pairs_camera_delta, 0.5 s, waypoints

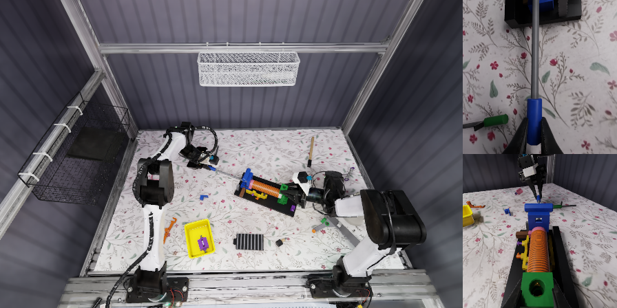R 213 141 891, -89 -14 44, 40 -71 58, 28. L -100 58 997, 55 52 65, -38 85 -36, 15. Camera 872, 0 -63 -78

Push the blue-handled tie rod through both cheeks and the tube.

R: position x=+0 y=+0 z=+0 grip=-28 | L: position x=+4 y=+4 z=+6 rotation rx=-0.5 ry=+0.1 rz=-0.7 grip=-15
